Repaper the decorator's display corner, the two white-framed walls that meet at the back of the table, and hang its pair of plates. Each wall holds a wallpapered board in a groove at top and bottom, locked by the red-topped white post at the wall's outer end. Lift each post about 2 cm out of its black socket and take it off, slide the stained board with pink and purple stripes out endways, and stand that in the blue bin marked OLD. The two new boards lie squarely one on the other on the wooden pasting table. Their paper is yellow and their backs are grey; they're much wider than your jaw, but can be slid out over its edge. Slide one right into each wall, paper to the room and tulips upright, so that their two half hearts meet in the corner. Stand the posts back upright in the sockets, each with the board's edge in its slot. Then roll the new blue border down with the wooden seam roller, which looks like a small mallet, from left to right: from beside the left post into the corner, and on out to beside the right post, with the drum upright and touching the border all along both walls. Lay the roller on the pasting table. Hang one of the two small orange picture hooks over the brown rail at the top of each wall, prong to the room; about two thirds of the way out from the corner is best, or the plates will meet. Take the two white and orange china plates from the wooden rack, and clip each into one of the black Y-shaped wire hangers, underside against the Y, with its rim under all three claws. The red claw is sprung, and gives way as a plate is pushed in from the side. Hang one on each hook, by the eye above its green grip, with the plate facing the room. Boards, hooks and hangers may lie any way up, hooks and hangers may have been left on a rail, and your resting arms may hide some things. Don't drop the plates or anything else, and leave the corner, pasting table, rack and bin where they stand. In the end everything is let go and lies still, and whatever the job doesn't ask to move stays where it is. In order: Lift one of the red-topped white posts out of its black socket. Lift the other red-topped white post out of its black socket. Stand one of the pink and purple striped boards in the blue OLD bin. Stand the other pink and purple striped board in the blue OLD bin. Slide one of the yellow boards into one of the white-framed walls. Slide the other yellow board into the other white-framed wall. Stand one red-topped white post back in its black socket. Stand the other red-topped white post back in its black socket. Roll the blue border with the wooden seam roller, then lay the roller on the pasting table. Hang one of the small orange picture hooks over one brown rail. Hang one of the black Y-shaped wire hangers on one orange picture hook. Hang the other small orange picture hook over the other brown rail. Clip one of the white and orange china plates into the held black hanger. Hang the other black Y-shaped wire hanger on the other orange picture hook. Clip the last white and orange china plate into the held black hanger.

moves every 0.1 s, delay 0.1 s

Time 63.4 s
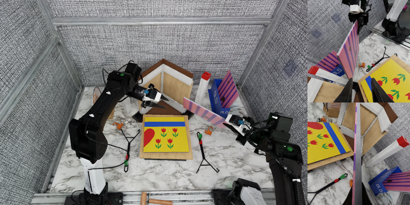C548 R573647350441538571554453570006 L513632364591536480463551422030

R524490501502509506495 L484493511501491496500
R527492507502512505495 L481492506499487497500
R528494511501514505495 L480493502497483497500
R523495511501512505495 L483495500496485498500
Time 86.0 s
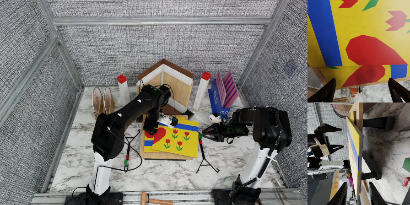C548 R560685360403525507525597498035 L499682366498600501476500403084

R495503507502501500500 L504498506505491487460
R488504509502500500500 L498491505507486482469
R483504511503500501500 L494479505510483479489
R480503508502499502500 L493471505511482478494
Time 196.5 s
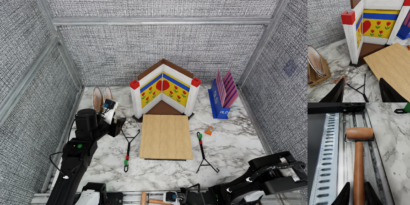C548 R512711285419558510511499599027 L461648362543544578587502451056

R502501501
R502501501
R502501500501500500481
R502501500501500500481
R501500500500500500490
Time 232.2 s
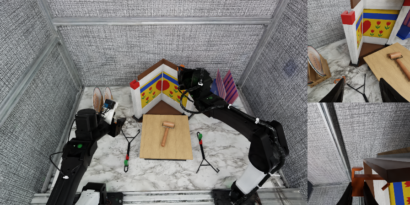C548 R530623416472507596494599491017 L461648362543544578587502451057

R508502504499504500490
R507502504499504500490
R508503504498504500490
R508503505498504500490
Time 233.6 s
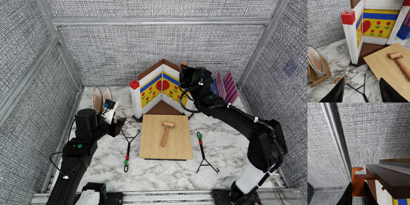C548 R533622419478503597493600495017 L461648362543544578587502451057

R503523501501502495490
R503524501500502495490
R501526501498502495490
R500528500497501494490
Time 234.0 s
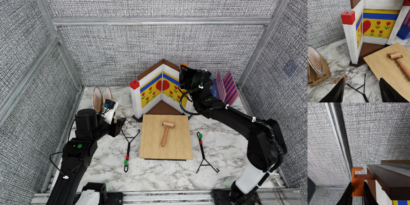C548 R533622418478498597494600500017 L461648362543544578587502451057

R500530500496501494490
R501528501495501495490
R502524502494501497490
R502521501495501497490
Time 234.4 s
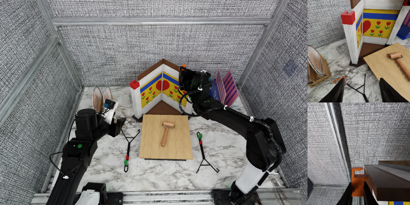C548 R532624418477498597496600501017 L461648362543544578587502451057

R502521501495501497490
R502521501495501497490
R502521501495501497490
R502521501495501498490
R502521501495501498490
R502517501495501498490
R502509501497501499490
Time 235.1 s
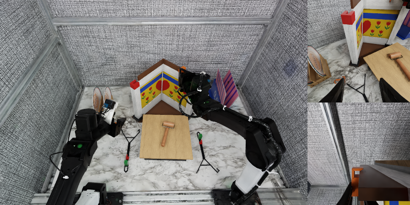C548 R532628418477501597498600499017 L461648362543544578587502451057

R503503501
R503503500
R503502500
R503502500
R502502500
R502502500
R502502500
R502502500
R502502500
R502502500
R502502500
R502502500
R502502500
R502502500
R502502500
R502502500
R502502500499501500515 L486498493499495499484
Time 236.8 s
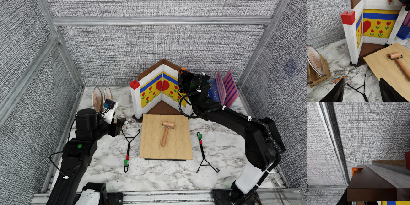C548 R532629419477502597499600498017 L461648362543544578587502451057

R502502500499501499515 L472496487498490499484
R501501500499500499513 L474496487498491499491
R496495499 L474490485500491499500
R496495499 L473486485502491499500
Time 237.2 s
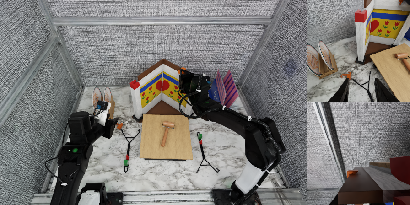C548 R533631419480504598499600495031 L453647359536544583592501460041

R496494499 L469483485503490500500
R499489494503498501500 L467481484504489500500
R502484489504499501500 L468481484504489500500
R503481485505500501500 L470485486503490500500
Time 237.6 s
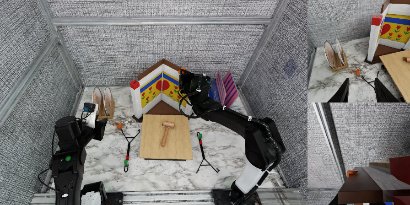C548 R534631419480505598499600495032 L441642355522540589597502475041

R502482480505499501500 L469488486502490499500
R499483477506497500500 L468490486502489498500
R496483475506496500500 L469491487502489498500
R487485475507492495509 L470489487502488499500
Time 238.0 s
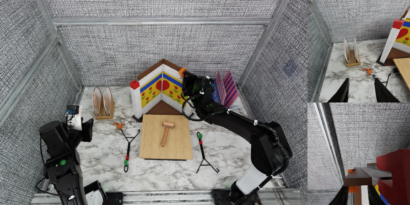C548 R538632414483507598500600493032 L427639351506538592600501493041

R481484476508489492509 L469486488502488500500
R476484478508487491505 L475487490502490501500
R468492482507484487500 L486491495501495501500
R462500485506482483500 L496497499
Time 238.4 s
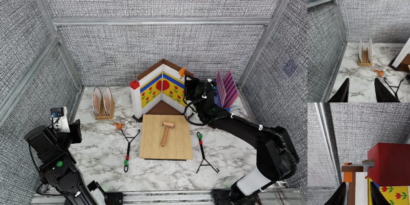C548 R538634410482509598509599493040 L416636347491536593600501510041

R458504486507480479500 L500498500
R456505486507479478500 L501497500
R455501487509479477500 L502497500
R454498488510479478500 L502496500
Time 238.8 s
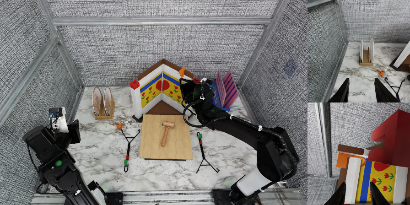C548 R533637407474512596527596495040 L415636347490537592600501510041

R453498488511479478500 L502496500
R454495487512479478500 L502497500
R455493487513479479500 L502497500
R455492487513479479500
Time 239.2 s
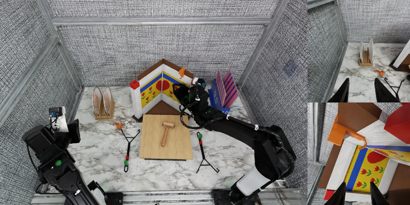C548 R524643404463519591552586503040 L416635347491536593600501509041

R455493486513479480500
R455495486513479480500
R456497484513478480500
R456497484513478480500
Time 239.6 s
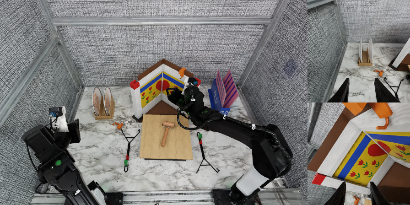C548 R516647400455524586569571516040 L416635347492537593600501508041

R457496484513478481500
R457496483513478481500
R457496483513478482500
R458497482513478482500
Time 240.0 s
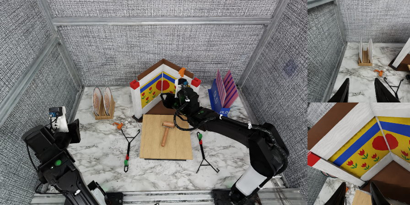C548 R509652396449530581579553530040 L416635347492537593600501508041

R458498482513477482500
R459498481513477482500
R459498480513477483500
R459499479513477483500
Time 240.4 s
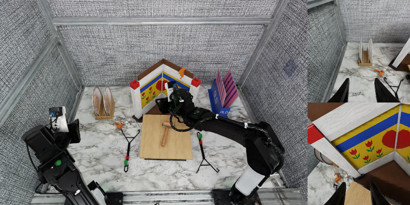C548 R503657392444537574583532546040 L416635347492537593600501508041

R459499479513477484500
R460500479513476484500
R461499479513476485500
R461499478513476485500
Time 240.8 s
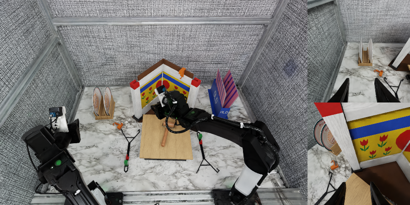C548 R497662387442545568579511561040 L416635347492537593600501508041

R461499477513476485500
R462499476513476486500
R463500477513476486500
R465500478513477486500
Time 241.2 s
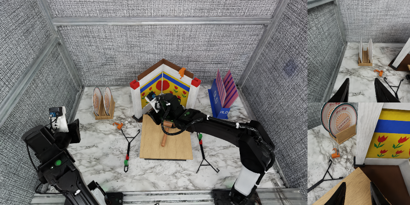C548 R491666381440552561567491574040 L416635347492537593600501508041

R465500478512477486500
R465501477512477486500
R466501476512476486500
R467502476512476486500
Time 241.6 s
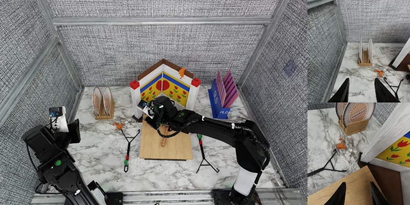C548 R487670374440559554548473583040 L416635347492537593600501508041

R468502476512476487500
R468503476511477487500
R469503475511476487500
R469503475511476487500
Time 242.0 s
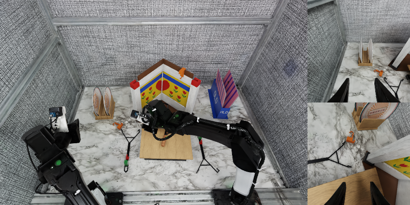C548 R483674368441566547526459588040 L416635347492537593600501508041

R471503474511476487500
R471504474510476488500
R472505473510476488500
R472505474509476488500
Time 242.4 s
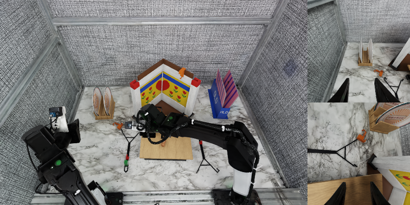C548 R480678362445572542500450586040 L416635347492537593600501508041

R473505473509476487500
R473505473509476488500
R474506472508475487500
R475507471507475487500
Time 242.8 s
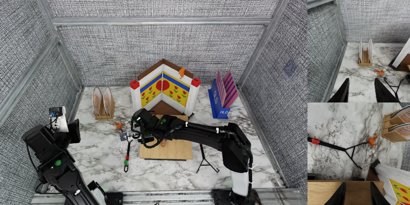C548 R477681355450578537475445580040 L416635347492537593600501508041

R476507471507475487500
R478509470507475487500
R479509470506475487500
R479509471506476487500
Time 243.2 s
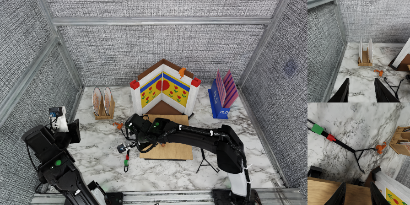C548 R475684349457584533450447568040 L416635347492537593600501508041

R480509471505476487500
R482510471505476486500
R483511470504475485500
R485512470504475485500
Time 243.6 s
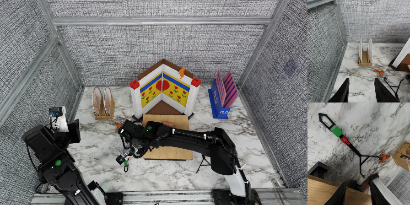C548 R474686344463588531432452555040 L416635347492537593600501508041

R486512470503475485500
R488513469503476484500
R488512470502476484500
R490513470502476483500
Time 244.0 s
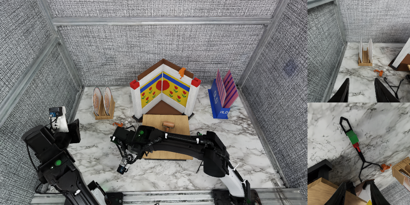C548 R472689337474592529413465535040 L416635347492537593600501508041

R491514470501476484500
R491513472500478485500
R492512475499482488500
R490512479498487493500
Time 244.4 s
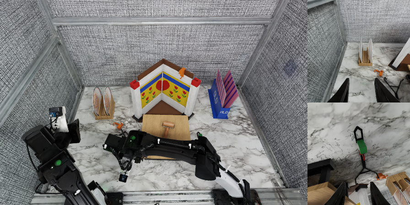C548 R472690333483594528404477518040 L416635347492537593600501508041

R489512482498490496500
R486512485498492498500
R482512485498493500500
R482513485498493501500
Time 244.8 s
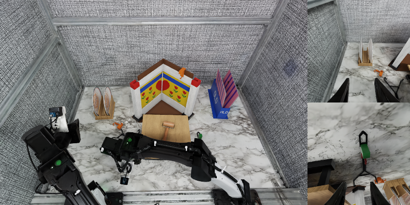C548 R471692331488595527402484510040 L416635347492537593600501508041

R483513484498493501500
R484510485498494501500
R484508485498495502500
R485507486497496502500
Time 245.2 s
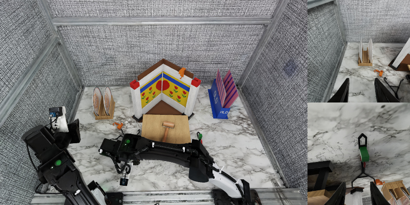C548 R470694331488595528401486508040 L416635347492537593600501508041

R487507486497496502500
R487507486497496502500
R488508486497496502500
R489507487497496502500
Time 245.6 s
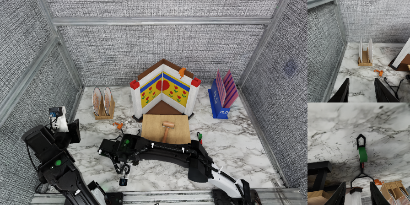C548 R469694330488595528401486507040 L416635347492537593600501508041

R491504490497497502500
R493501495498498502500
R496499499
hold
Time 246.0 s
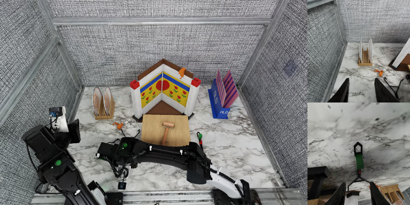C548 R467695328486596526401485504040 L416635347492537593600501508041

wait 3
R500503501
R500506502
R500509502500499499500
R500512502
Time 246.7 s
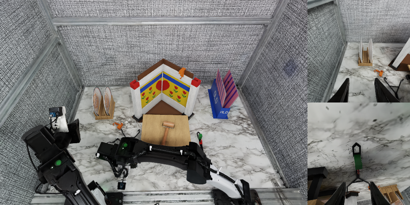C548 R466695327486596525401484504040 L416635347492537593600501508041

R503515502500499497500
R505518502500500496500
R505515501500500496500
R505512501500500496500
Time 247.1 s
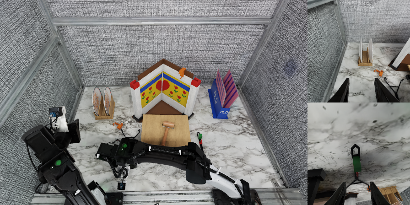C548 R466697328485596525401484502040 L416635347492537593600501508041

R504508501
R504506501
R503503502
R502502502
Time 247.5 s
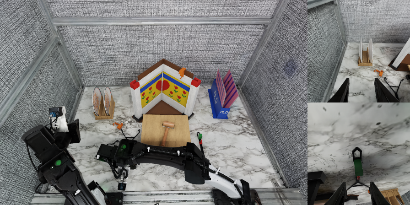C548 R466699328487596525401486502040 L416635347492537593600501508041

R502502501
R502502500
hold
hold
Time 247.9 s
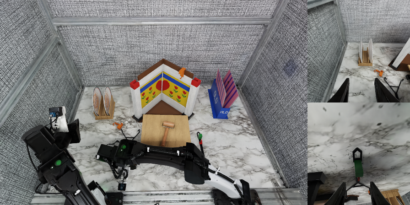C548 R466700328487596525401486502040 L416635347492537593600501508041

hold
R499502502500500501500
R496505504500500502500
R494512505
R493519505
R496524506
R498526507
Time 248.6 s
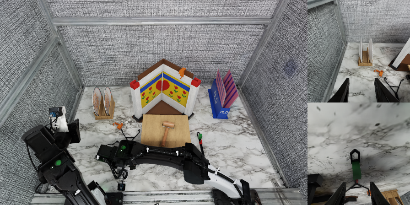C548 R465702328486596525401485502040 L416635347492537593600501508041

R500522507
R499516506500500501500
R498511505
R499508504500500500500
